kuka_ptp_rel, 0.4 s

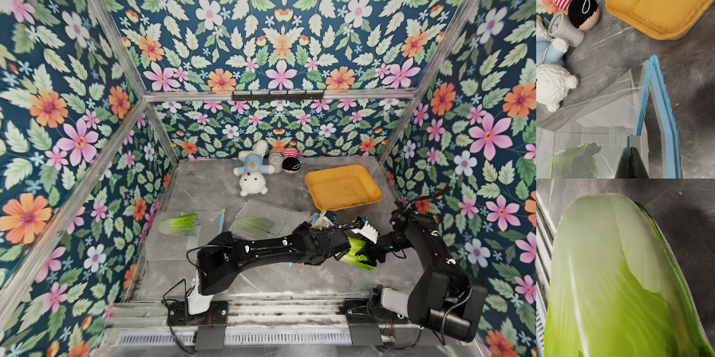R joints -20 71 47 -77 -39 -73, 165 -253 128, 4 64 -77, 78 -50 -38, 72. L joints -74 112 91 -48 -48 -20, 247 -76 162, 78 1 -62, -43 -72 -55, 2. Camera -124 52 890, 64 1 -77, 0 -100 -1

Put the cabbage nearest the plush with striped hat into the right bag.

R: PTP_REL {A1 -0.14, A2 -0.53, A3 -0.76, A4 -0.55, A5 -0.15, A6 0.41}
R: GRIP(66.5)
L: GRIP(0.0)
